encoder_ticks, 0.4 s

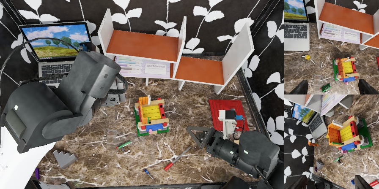R joints 39 34 46 -39 -4 63, 183 -139 270, 64 60 -47, -3 -60 -80, 72. L joints -46 91 128 -87 -27 -40, 283 129 418, 73 -10 -68, 1 -99 15, 76. Camera 22 40 818, 49 -2 -87, -3 -100 1
2497,2440,2572,1601,2007,2769,72,1523,3078,3502,1056,1738,1595,76

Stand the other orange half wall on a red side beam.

2497,2440,2572,1601,2007,2769,73,1566,2981,3486,1021,1712,1665,77
